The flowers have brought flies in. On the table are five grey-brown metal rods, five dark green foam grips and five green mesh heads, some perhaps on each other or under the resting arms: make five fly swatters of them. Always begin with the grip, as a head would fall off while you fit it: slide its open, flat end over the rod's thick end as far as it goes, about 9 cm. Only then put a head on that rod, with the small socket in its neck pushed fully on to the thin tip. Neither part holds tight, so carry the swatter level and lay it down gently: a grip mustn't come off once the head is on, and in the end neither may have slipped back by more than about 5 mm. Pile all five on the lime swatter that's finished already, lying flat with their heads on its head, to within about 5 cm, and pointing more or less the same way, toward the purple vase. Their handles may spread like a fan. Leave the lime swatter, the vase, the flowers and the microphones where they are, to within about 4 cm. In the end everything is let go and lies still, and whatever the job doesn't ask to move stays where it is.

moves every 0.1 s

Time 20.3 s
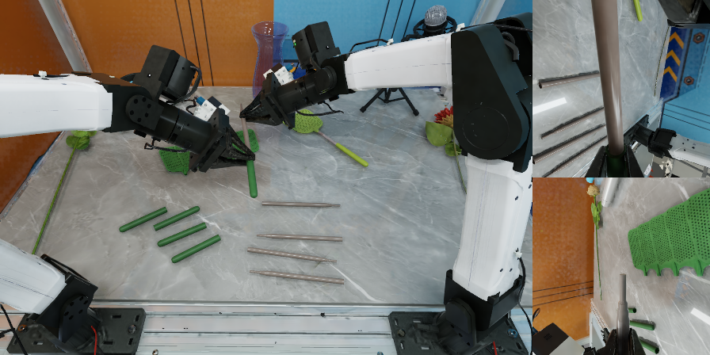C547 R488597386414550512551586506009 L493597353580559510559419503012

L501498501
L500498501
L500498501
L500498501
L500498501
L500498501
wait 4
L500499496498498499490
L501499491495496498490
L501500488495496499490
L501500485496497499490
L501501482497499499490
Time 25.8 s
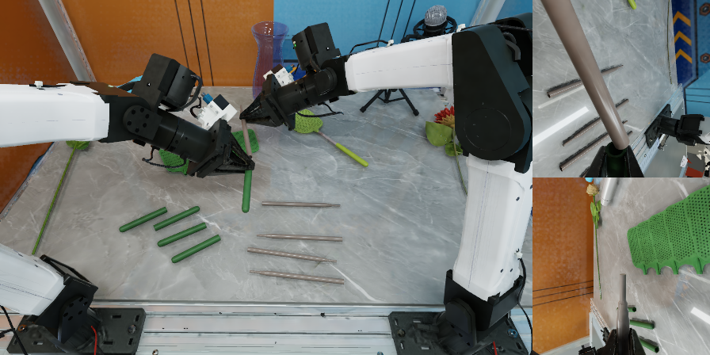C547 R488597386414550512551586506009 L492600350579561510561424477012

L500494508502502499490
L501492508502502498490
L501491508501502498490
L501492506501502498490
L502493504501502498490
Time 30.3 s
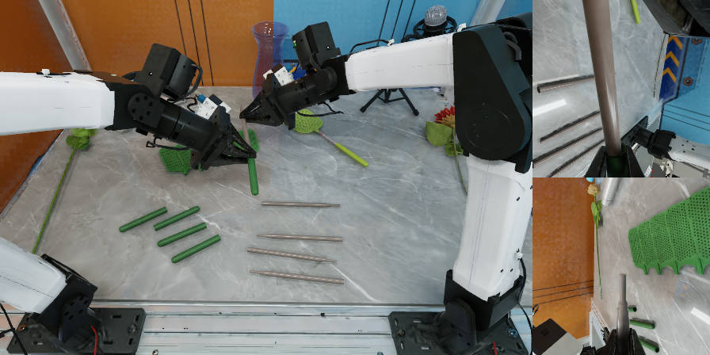C547 R488597386414550512551586507009 L493597354580559510559419502013

L497499510504499501500
L496498514503499501500
L496498518501499501500
L496498523
L496498524500499502500
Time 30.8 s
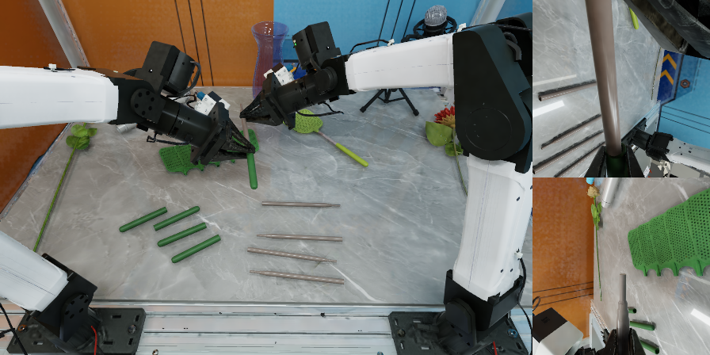C547 R488597386414550513551586506009 L493597357581558510558418503013

L495498524
R499501498 L494498526501499502500
R499501497 L493498529502498502500
R499501496 L493497531502497503500
R498501494498497500492 L491497535503496503500
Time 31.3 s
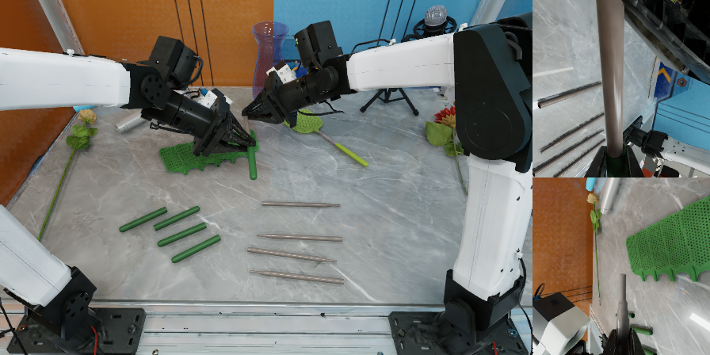C547 R489596388415550516552585507009 L493597362582556504556418506013

R497501492497496500492 L489496540505495504500
R495501491497496500492 L487496545506494504500
R497501495 L488497540506495504500
L492498530505497504500
L494498524505498504500
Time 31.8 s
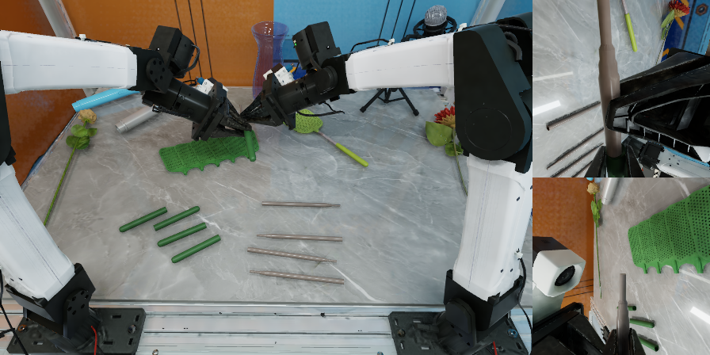C547 R488597386414550511551586507009 L491597373582557507556418508013

R500501502 L495498518503498503500
R500500503 L495498514502497503500
R500500503 L496498513503496503500
R500501502 L496498513503496503500
R500501502 L496498513503496503500
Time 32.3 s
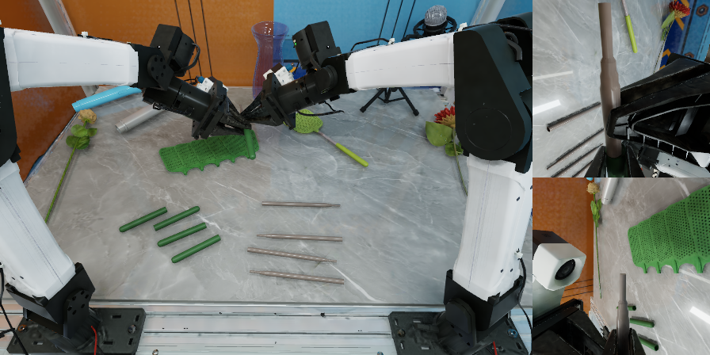C547 R488596386414550511551586507009 L491597374582557507556418509013

R500501502 L496498513503497503500
R500501502 L496498513503497503500
R500501502 L496499512503497503500
R500502501 L496500511503497503500
R500503499 L496500509503497502500
R500504498 L497500507502498502500
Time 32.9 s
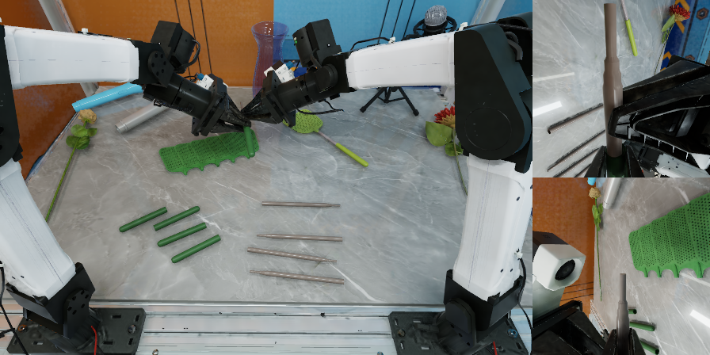C547 R488596387414550513551586507009 L490596376581558508557418509013

R500504497 L497500506502498501500
R500504497 L497500506
R500504496 L498500505
R500503496 L498500505
R500503496 L498500504
R500503496 L498500504
R500503496 L498500504
R500502497 L498500504
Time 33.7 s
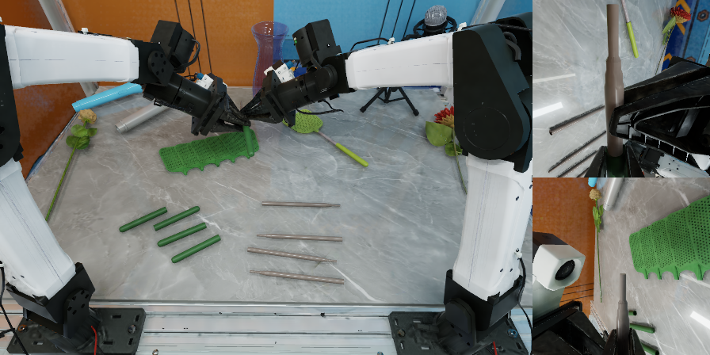C547 R488596387414550514551586508009 L490596376581558509558419509013

R500502496 L499500503
R500502496 L499500503
R500502496 L499500503
R500502496 L499500503
R500502496 L499500503
R500502496 L499500503
R500502496 L499500503
R500502496 L499500503
R500502496 L499500502
R500502496 L499500502
R500502496 L499500503501499500517
R500502496 L499500503501499500517
L501501497499501500510
R497500496 L507499492499504498500
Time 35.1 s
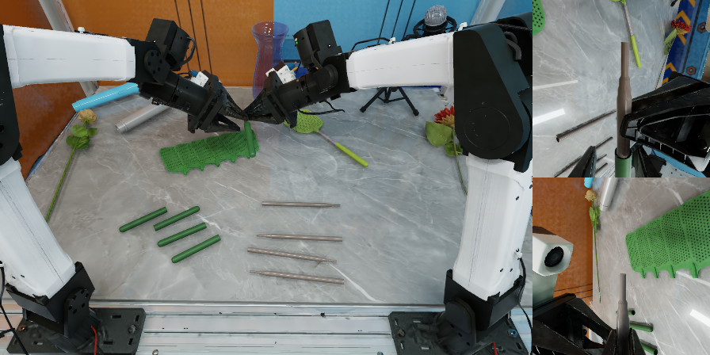C547 R489597388415551514552585505009 L488597380579560513559420509029

R497500496 L508499491499504498500
R497500496 L508498491499504498500
R497500496 L502495491499504499500
R497500496 L497491491499503499500
R497500496 L488485490499503499500
R498499497 L481479489499503498500
R499498499 L462464487499502498500
